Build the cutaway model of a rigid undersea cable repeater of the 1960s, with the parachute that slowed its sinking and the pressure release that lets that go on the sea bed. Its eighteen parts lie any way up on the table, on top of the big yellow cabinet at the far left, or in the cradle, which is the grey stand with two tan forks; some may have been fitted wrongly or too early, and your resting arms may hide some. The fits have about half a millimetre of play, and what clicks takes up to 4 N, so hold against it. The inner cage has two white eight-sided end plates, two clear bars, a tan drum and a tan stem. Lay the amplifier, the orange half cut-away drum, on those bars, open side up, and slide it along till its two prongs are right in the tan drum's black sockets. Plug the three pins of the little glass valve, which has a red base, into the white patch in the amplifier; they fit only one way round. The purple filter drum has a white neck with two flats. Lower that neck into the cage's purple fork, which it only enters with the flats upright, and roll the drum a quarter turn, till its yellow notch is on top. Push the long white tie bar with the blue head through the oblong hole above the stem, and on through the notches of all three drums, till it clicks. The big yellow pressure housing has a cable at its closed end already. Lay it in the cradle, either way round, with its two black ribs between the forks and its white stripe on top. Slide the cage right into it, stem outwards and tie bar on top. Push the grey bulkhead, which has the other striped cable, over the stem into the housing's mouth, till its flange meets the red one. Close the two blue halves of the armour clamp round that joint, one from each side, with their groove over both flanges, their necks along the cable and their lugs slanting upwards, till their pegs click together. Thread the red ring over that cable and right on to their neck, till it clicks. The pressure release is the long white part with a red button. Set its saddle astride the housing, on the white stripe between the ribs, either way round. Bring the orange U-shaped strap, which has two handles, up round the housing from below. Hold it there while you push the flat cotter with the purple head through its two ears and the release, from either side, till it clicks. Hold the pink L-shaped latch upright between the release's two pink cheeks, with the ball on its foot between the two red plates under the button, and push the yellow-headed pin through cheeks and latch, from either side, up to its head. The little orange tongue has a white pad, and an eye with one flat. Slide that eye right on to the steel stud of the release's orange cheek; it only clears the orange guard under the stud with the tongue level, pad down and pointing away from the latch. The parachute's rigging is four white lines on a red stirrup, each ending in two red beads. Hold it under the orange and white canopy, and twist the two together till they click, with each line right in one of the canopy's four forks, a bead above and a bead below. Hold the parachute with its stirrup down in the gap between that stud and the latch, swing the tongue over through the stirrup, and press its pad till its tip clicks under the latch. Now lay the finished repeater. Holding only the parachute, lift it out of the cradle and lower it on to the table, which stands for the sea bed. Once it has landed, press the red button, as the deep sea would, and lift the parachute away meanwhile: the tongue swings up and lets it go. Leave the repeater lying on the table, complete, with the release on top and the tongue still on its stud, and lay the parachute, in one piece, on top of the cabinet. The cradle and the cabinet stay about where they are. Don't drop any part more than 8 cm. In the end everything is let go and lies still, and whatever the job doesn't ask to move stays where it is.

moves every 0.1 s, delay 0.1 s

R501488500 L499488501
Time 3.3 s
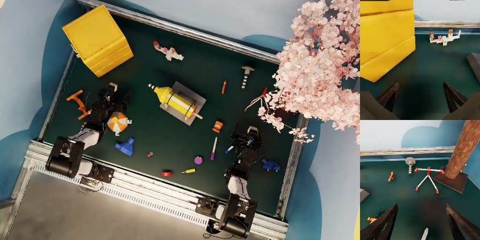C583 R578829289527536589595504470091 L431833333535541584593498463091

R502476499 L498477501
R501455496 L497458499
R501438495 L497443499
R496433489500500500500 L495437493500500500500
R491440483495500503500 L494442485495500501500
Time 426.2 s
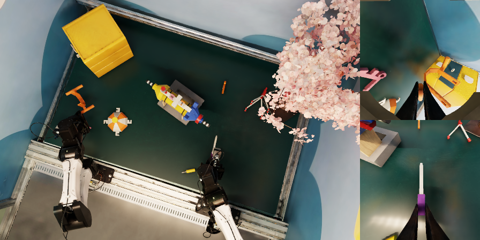C583 R537833256512572568598504478013 L387830306490565576468426559012

R494453488504506505490 L552470475491524500490
R488461503509508508490 L549469468492524500490
R484472515511510511490 L541474463492522500490
R482476521513510512490 L534479462492520501490
R480472526516510514490 L528485463492518501490
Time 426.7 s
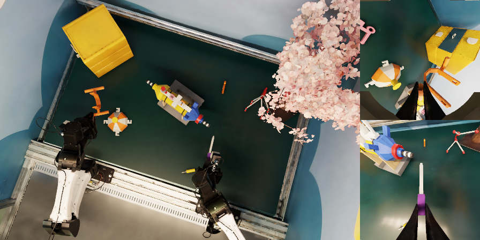C583 R531818254507568573596514477013 L407813300514565575488426566012

R475465530520509517490 L528486464493519501490
R471461532521509520490 L530485466495521501490
R476464527519508517490 L523489473496517501490
R473462526519508520490 L528493481497518501490
R470461526520508522490 L534496487497520501490
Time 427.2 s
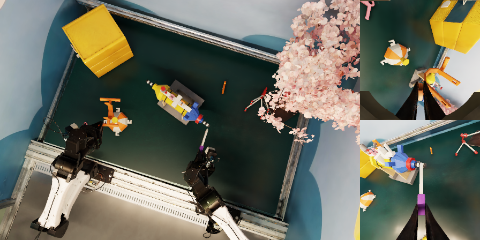C583 R523814262504559581592529474013 L418807290530567568505428569012

R476464521517507519490 L528497491498516501490
R478465520516507518490 L529501500499513501490
R479465518516507519490 L533502507501512499490
R475465518516506520490 L540505512502513499490
R474465516515506521490 L542511514502512498490
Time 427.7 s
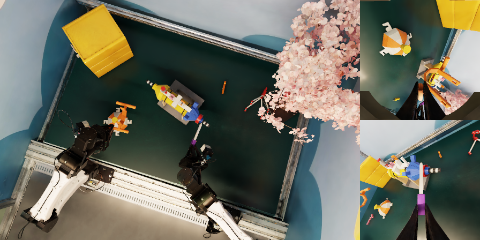C583 R514810268499548588584547475013 L429808287542571557521432570012

R475465515515506521490 L540517514503510498490
R475465514515506522490 L539519513503509497490
R475465512515506522490 L539520510503509497490
R475466511514505523490 L540520508504509496490
R476466510513505523490 L540521504504509496490
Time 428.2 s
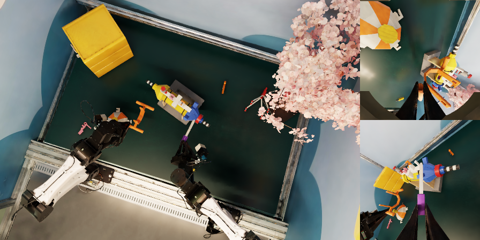C583 R504805272493536593572566479013 L446818290550572547534433566012

R483469508511505519490 L528513504503506496490
R482469506511504519490 L527511502504506496490
R479470505511504521490 L528514498504506496490
R478471505510503521490 L529521494502507497490
R475471504511503524490 L526524491501507498490
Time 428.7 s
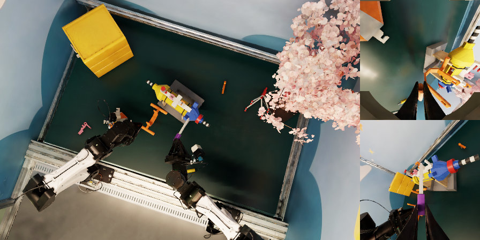C583 R497801273490526596558580484013 L458826289556571542541432561012

R473468503512504528490 L524521493502506497490
R470468501512503531490 L522519496502505497490
R470468500512503533490 L519520500502504497490
R472470499511503534490 L515517509502501497490
R471473499511503535490 L514515514502500497490
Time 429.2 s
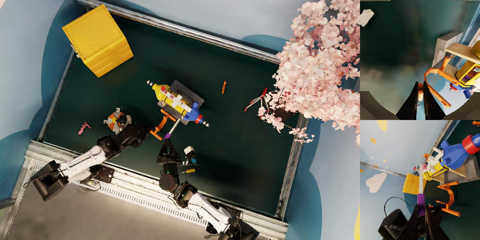C583 R486798273486514598536593492013 L466837287559572537546433558012

R469486503509502533490 L515509517502500497490
R468499506508502530490 L516504518502501497490
R475500507507501525490 L515497517503501496490
R481504509506501520490 L514491513503502496490
R487502510506502516490 L510492507503502497490
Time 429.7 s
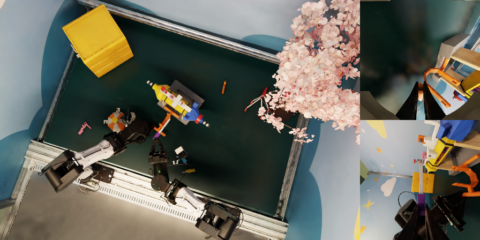C583 R475803275485505599511599497013 L470842292559572537546433558012

R489504511505502513490 L506494504502502498490
R492506511504501510490 L505496503
R495502511504501509490 L505496502
R497500512503501508490 L504496502
R496497509503500507490 L503497502
